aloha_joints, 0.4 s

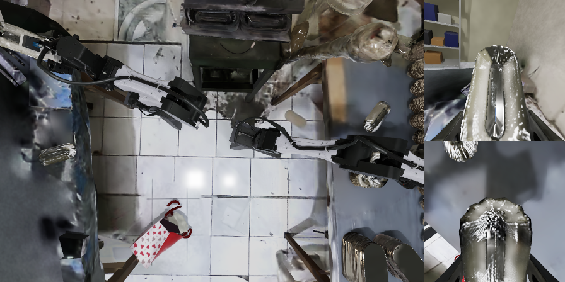R joints -87 127 119 -79 -11 -68, 53 -674 118, 20 -6 -98, -31 -95 -1, 67. L joints 85 37 19 13 -5 -12, 11 532 238, 0 100 -8, 98 2 21, 67. Camera -122 -42 860, 7 0 -100, 34 -94 3
[1.484, 0.654, 0.329, 0.232, -0.084, -0.216, 0.73, -1.518, 2.221, 2.080, -1.371, -0.184, -1.194, 0.73]

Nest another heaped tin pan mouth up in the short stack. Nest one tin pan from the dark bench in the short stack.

[1.450, 0.647, 0.301, 0.235, -0.050, -0.201, 0.29, -1.534, 2.218, 1.991, -1.295, -0.209, -1.210, 0.28]
